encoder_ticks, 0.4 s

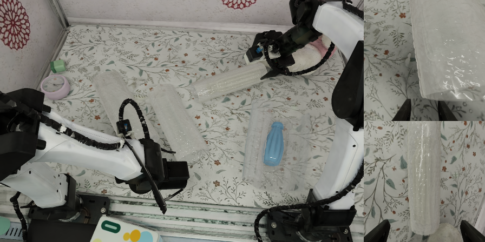R joints 4 121 105 -62 -27 -111, 447 -190 137, 16 46 -87, 84 40 37, 88. L joints -76 92 41 -58 -40 -107, 144 171 52, 57 39 -72, 45 -89 -13, 34. Camera -121 3 692, 52 4 -85, 8 -100 0
2095,3423,3244,1338,1743,780,88,1183,3090,2512,1385,1596,827,34

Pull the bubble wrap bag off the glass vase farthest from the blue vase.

2136,3475,3185,1462,1756,815,92,1241,3101,2466,1485,1575,871,35
